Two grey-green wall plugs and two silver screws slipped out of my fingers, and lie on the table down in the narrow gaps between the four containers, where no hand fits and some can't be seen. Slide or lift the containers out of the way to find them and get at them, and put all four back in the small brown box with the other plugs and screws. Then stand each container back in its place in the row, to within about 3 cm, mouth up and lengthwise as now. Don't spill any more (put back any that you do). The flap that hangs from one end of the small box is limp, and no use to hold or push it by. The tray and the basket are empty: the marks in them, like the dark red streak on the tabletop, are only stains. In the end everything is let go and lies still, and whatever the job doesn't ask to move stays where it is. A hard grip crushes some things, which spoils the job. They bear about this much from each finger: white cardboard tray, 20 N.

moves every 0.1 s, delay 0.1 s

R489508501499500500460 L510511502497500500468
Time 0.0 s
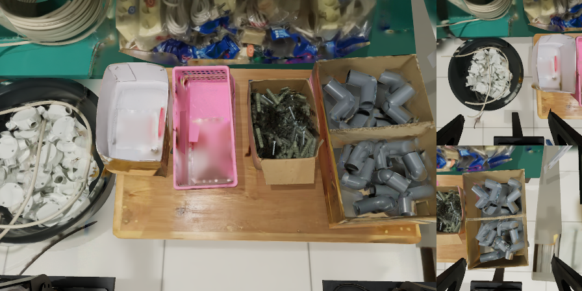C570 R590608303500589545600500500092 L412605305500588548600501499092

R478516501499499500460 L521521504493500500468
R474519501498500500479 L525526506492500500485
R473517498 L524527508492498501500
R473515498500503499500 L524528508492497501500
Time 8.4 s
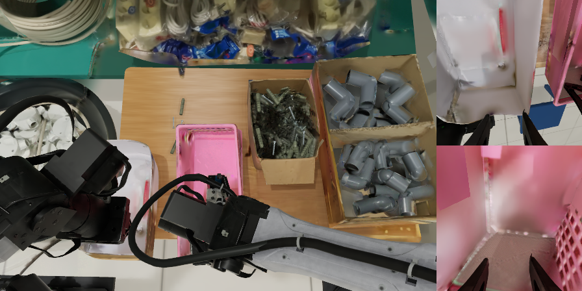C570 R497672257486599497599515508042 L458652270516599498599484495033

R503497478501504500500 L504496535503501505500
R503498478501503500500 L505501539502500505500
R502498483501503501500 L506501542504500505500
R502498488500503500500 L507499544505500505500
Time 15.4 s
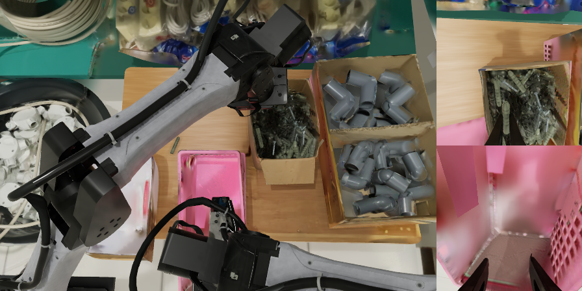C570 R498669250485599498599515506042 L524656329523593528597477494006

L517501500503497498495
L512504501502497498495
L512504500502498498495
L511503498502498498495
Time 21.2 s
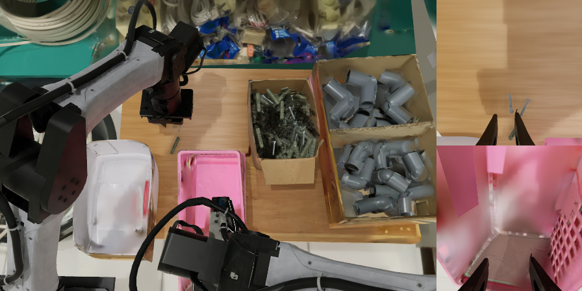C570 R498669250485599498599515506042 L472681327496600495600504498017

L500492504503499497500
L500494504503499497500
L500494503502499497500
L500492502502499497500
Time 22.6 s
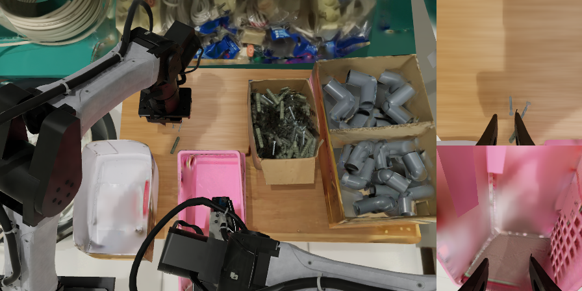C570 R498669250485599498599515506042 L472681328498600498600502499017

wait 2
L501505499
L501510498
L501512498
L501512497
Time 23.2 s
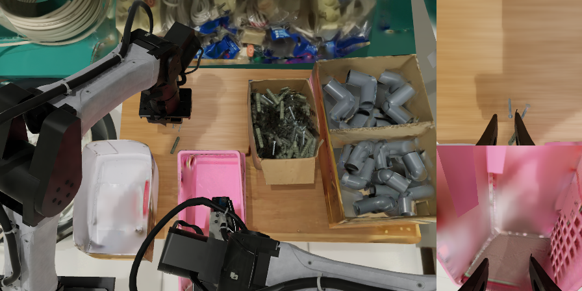C570 R498669250485599498599515505042 L472682328499600499600501499017

L501509498
L501507498
L501506498499500500483
L501506498499500500483
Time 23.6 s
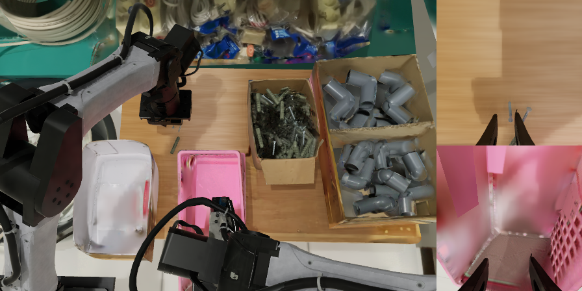C570 R498669250485599498599515505042 L473683328499600499600501499004

L501506498
L499507497
L500507498
L500506498
L499506498
L499506498
L499506498
L499506498
L501487500
L504468501
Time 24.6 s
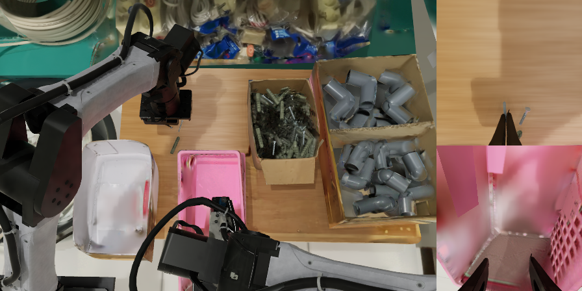C570 R498668250485599498599515505042 L473683328500600499600500499000

L519450503505500494500
L537439508513500487500
L552434500515500483500
L543442500513499485500
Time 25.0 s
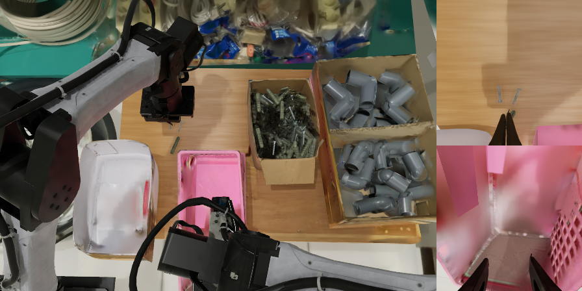C570 R498668250485599498599515505042 L478673326503600500600497498000

L547443500514498484500
L552446498514498483500
L561442495515498482500
L561449492511498485500
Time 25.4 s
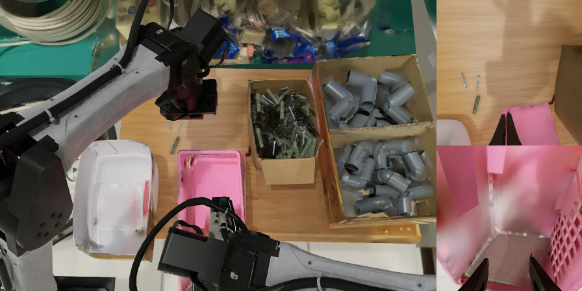C570 R498668250485599498599515505042 L491664325515598511599486497000

L556457495508497489500
L550467500505496493500
L535480501503497496500
L533495499501497499500
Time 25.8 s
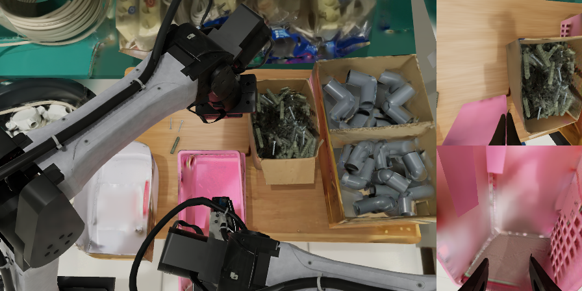C570 R498668250485599498599515505042 L510653322526595518597475494000

L535498499
L541494500502498499500
L534493500502498499500
L523500501503497499500
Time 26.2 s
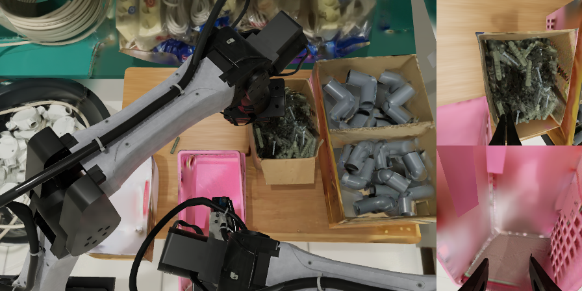C570 R498668250485599498599515505042 L523654320526595516597475495000

L514505504503497500500
L511508505503497500500
L509510504503498500500
L509508503503499500500
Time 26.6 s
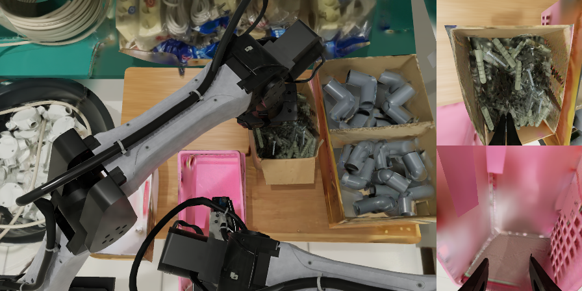C570 R498668250485599498599515505042 L526657320526595517597475496000

L505507501
L504509500
L504511500
L504512500
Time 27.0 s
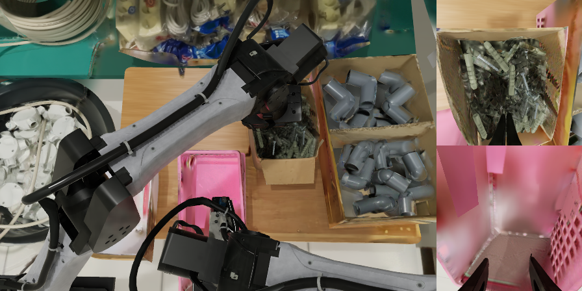C570 R498668250485599498599515505042 L528659321527594519596473496000

L504512500
L502509500
L501506500
L500503501
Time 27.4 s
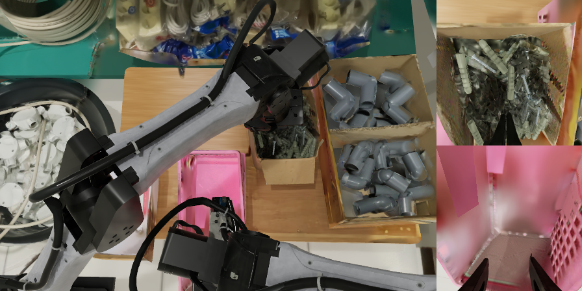C570 R498668250485599498599515505042 L529662320527595518596474496000

L500502501
L501502501
L501502501
L501502501
hold
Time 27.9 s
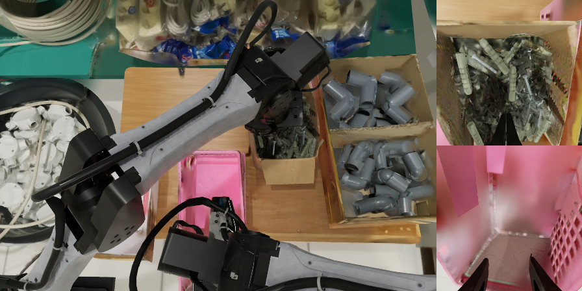C570 R498668250485599498599515505042 L529663320525595519597475496000

L501497502
L501496502
L501496501
L501496501
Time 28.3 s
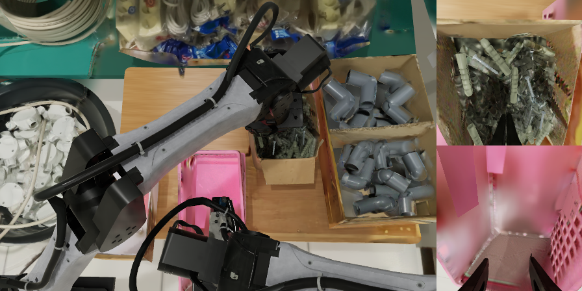C570 R498668250485599498599515505042 L529663320524595519597476496000

L501496501
L501496501
L501497500
hold
hold
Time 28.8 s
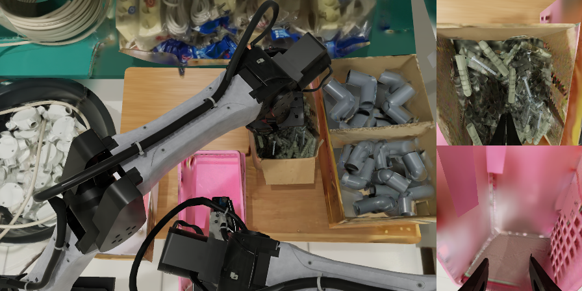C570 R498668250485599498599515505042 L529662321525595520597475496000

L497482499500500500528
L494465498500500500528
L483464501500500499517
L472475504
L460483502499501501500
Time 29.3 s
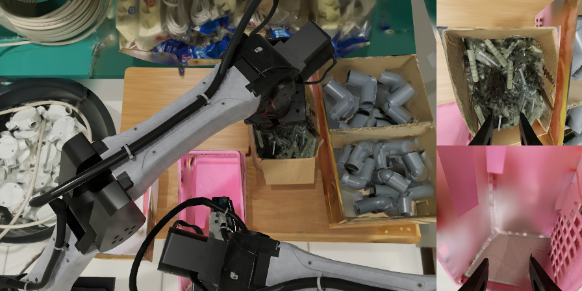C570 R498668250485599498599515505042 L526656319523596518597478497027

L453481503497503501500
L454481503496506502500
L453487500494508504500
L453492498492509504500
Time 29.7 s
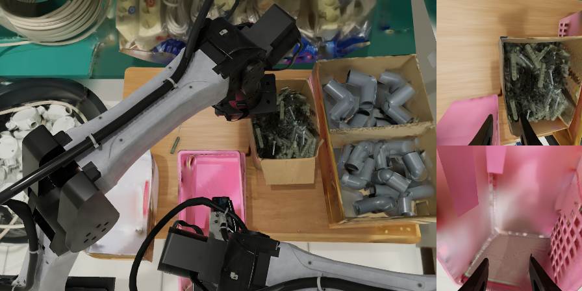C570 R498668250485599498599515505042 L513653322518597515598482498027

L453494497492510504500
L454492497492510503500
L455496495493510503500
L457502493493510503500
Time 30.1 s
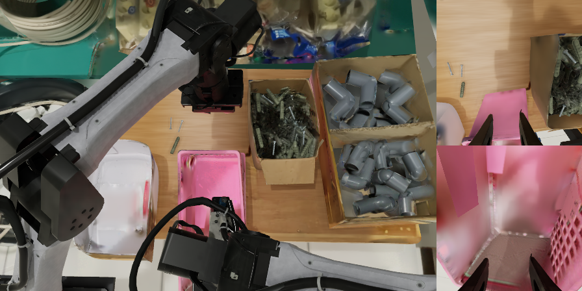C570 R498668250485599498599515505042 L497654323511599505599489494027

L458507491492510504500
L462514489492509504500
L467520488492509504500
L469523487492509504500
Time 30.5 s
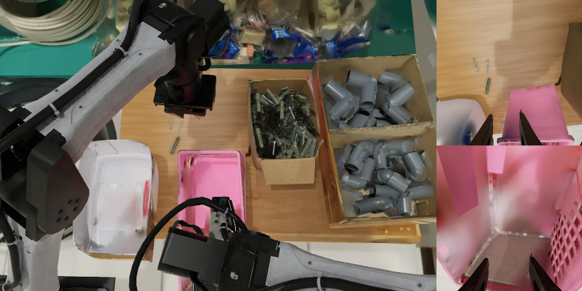C570 R498668250485599498599515505042 L483661321502600493599497487027

L476527489494509504500
L481531491494508503500
L485530491494507503500
L488531492495505503500
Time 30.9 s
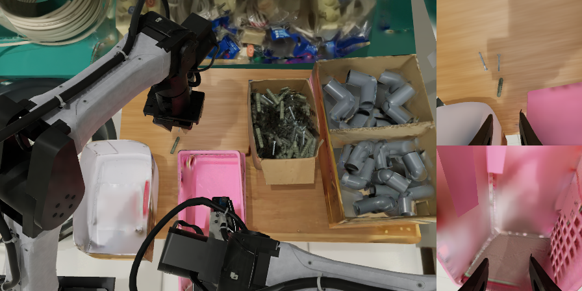C570 R498668250485599498599515505042 L479668318499599488598499481027

L490532493496503502500
L490528493497502502500
L491522493497501502500
L492519494497501502500
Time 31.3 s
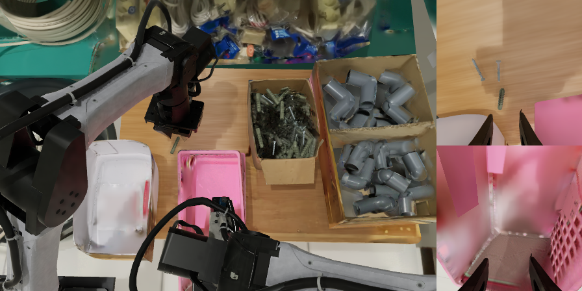C570 R498668250485599498599515505042 L478676317498599487598499479027

L492516495497501502500
L492517494497501502500
L492517494497501501500
L493517494497501501500
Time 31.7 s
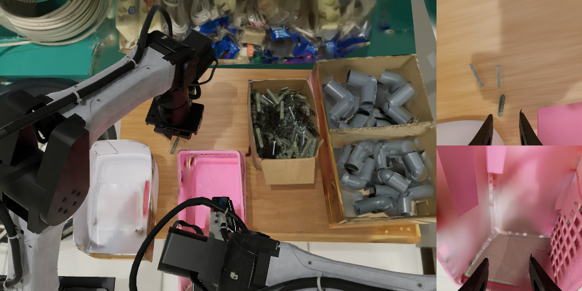C570 R498668250485599498599515505042 L477678318497599487598500479027

L492517494497501501500
L493517494497500501500
L492516494497500501500
L492514494497500501500
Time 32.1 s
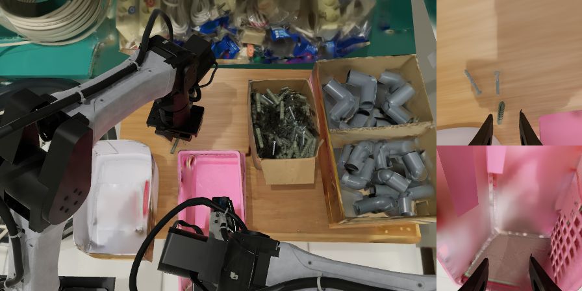C570 R498668250485599498599515505042 L478681318497599487598500479027

L492511494497500501500
L492510494497500501500
L493509494497500501500
L493509494497500501500
L493509494497500501500
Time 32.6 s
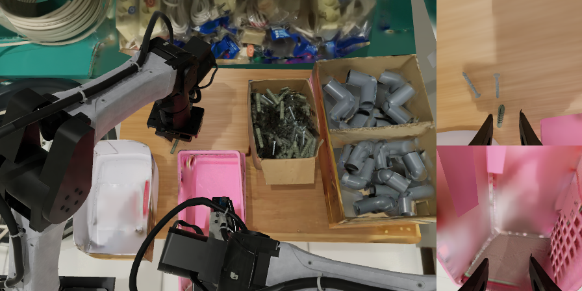C570 R498668250485599498599515505042 L477682317497599487598500479027

L494507496
L496504498
L498503499
L498503498
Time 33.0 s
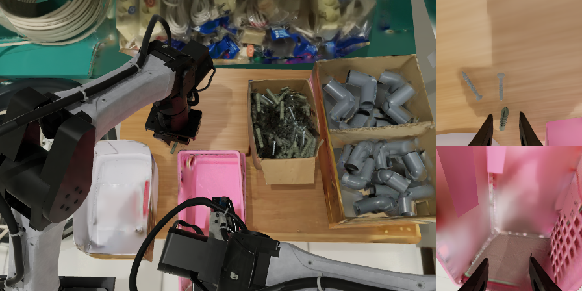C570 R498668250485599498599515505042 L476683316497599485598500478027

L498502498
L498503498
L498503498
L498502498499500501473
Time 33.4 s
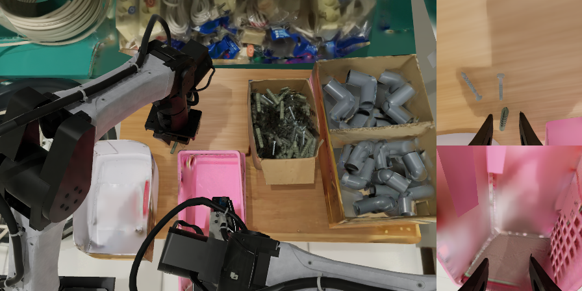C570 R498668250485599498599515505042 L476683316497599485598499478027

L498502498499500501473
L496502499500500502491
L496502499500500502495
L496502499500500502495
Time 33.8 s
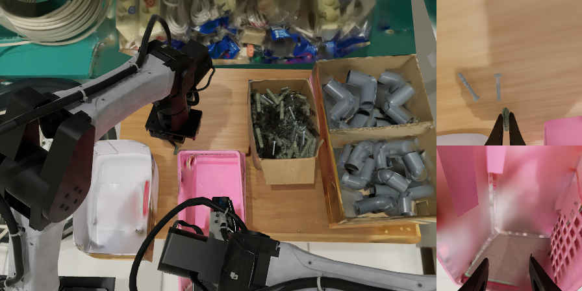C570 R498668250485599498599515505042 L477683316498599484598498478005

L496502499500500502495
L496502499
L496502499
L496502499
L496502499
L499486504
L501469510501500501495
L515452517508500494495
L531440525516500485495
L544435518518501481495
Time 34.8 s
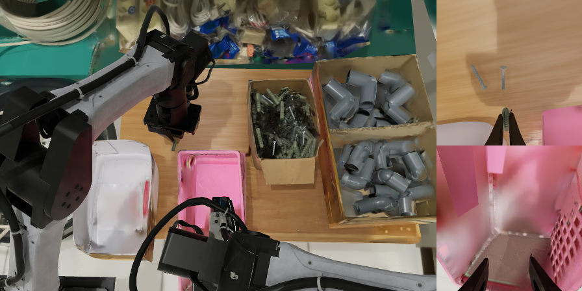C570 R498668250485599498599515505042 L477678318498599484598499479005

L538441514516500483495
L548438510517500481495
L555440507516499479495
L564436506518499477495
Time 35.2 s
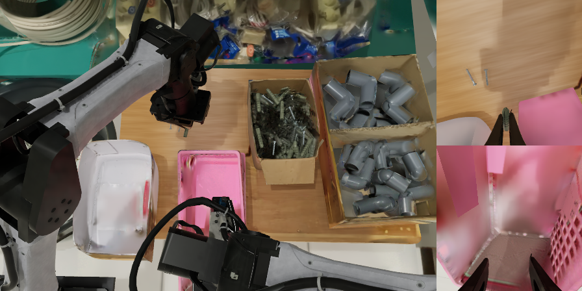C570 R498668250485599498599515505042 L487668322510599499597490477005

L550443503514499481495
L546451501509499486495
L547459502505498490495
L553465503504498492495
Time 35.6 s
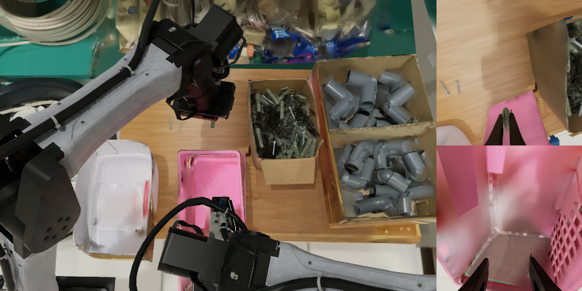C570 R498668250485599498599515505042 L501657324523597510595480475005

L541480498501499495495
L539491496500499497495
L540490498500498497495
L546487500502498496495
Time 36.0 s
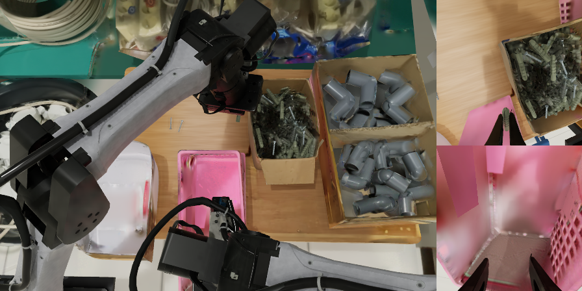C570 R498668250485599498599515505042 L513656324524597509594479475005

L539487498502499496495
L529493498502499496495
L520498499502498497495
L516501499502498497495
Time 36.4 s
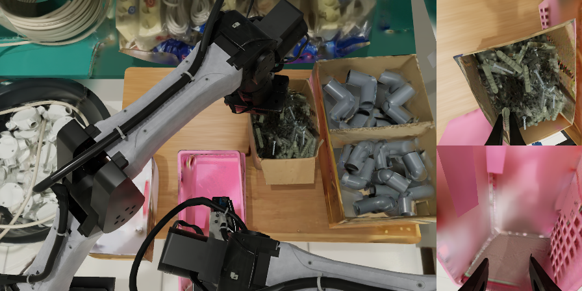C570 R498668250485599498599515505042 L521658324524597508594478475006

L517500499503499497495
L515498497502499497495
L512501496
L511503496
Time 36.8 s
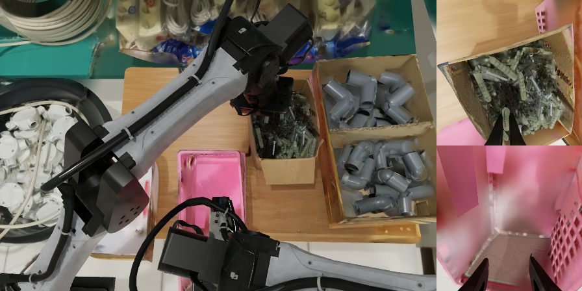C570 R498668250485599498599515505042 L524659325526596510594477475005

L511504496
L512503495
L511502495
L509500495
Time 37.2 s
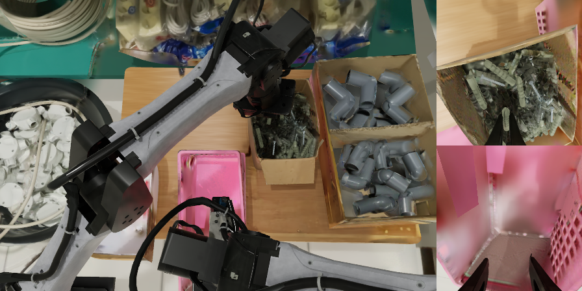C570 R498668250485599498599515505042 L526662325526596510594477475005

L508497496
L507495496
L507495496
L507495496
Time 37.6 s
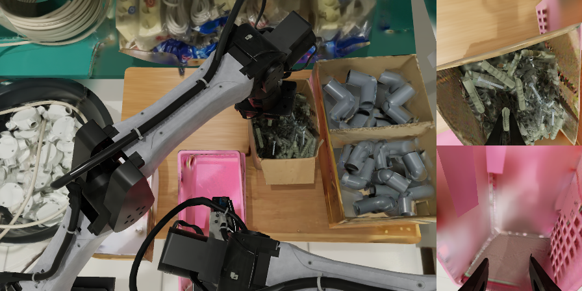C570 R498668250485599498599515505042 L526663325526596510594477475005

L507494496
L506495496
L504495498
L502495500
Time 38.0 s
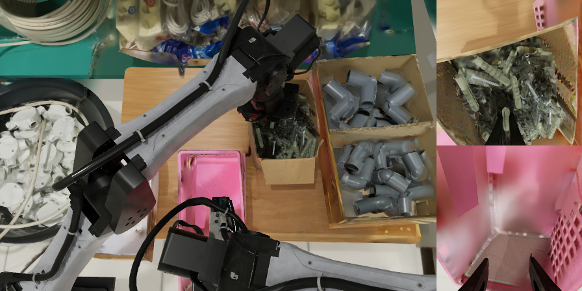C570 R498668250485599498599515505042 L527663323526596510594477475005

L501495502
L501495502
L501495502
L501495502
L501495501
L501496501
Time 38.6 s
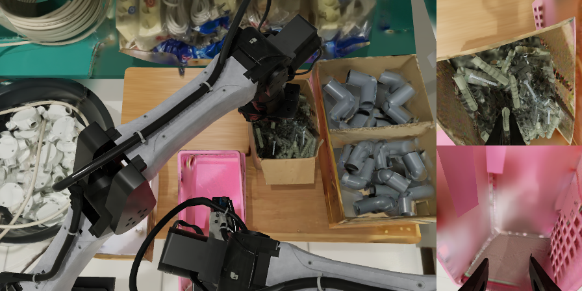C570 R498668250485599498599515505042 L527662324527596510594477476005

L501497501
L501497501
hold
hold
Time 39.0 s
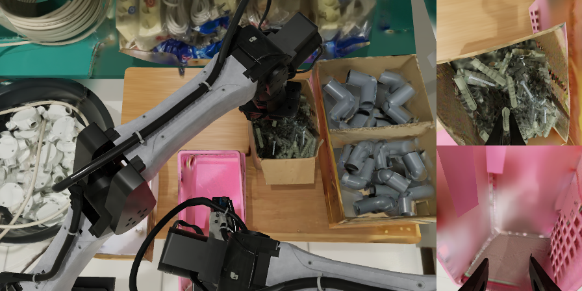C570 R498668250485599498599515505042 L528661324527596511594476475005

hold
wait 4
L499501499500500501517
L499501499500500501517
L499501499500500501513
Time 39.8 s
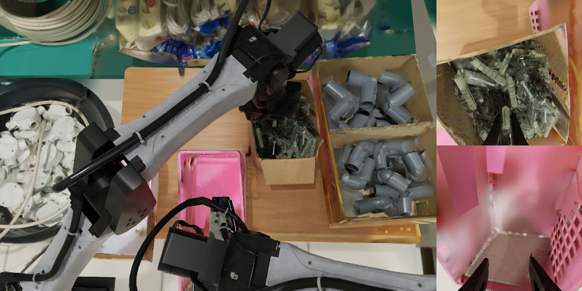C570 R498668250485599498599515505042 L528661324527596511594476475021

hold
hold
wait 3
L495482499
L489464498
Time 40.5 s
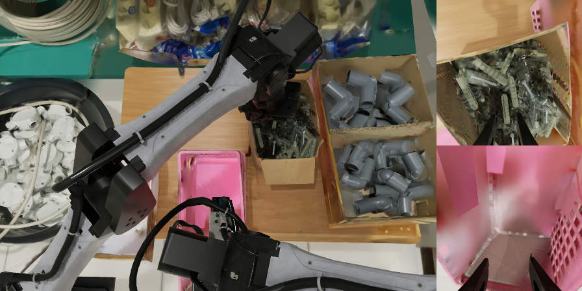C570 R498668250485599498599515505042 L527661323525596510594478476021

L479466503
L469481507501500499500
L456492506499500502500
L463487506
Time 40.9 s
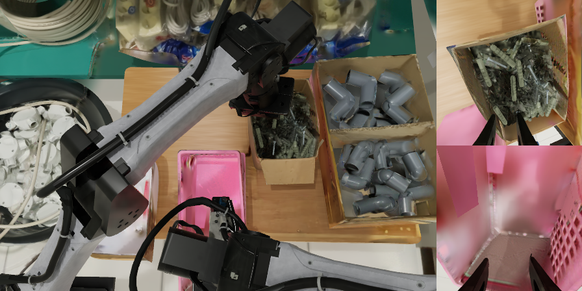C570 R498668250485599498599515505042 L518656322522597508595481477021

L465483506501502500500
L462485503500502502500
L456489502499502504500
L461491502499502503500
